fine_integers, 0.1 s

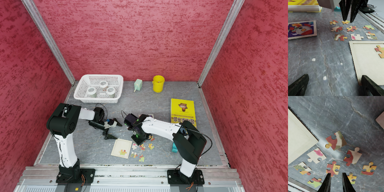R 186 -52 49, 2 2 -100, 69 -73 0, 18. L 258 104 15, -19 -90 -40, -98 21 1, 93. Camera -118 -66 866, 63 0 -78, 1 -100 1
18634,-5213,4865,-29042,-11594,-444,1838,25824,10417,1456,13223,-16171,8540,9286

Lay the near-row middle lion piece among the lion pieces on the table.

17344,-2961,3723,-28123,-14077,28,1714,25815,10772,411,13363,-16760,8451,9312
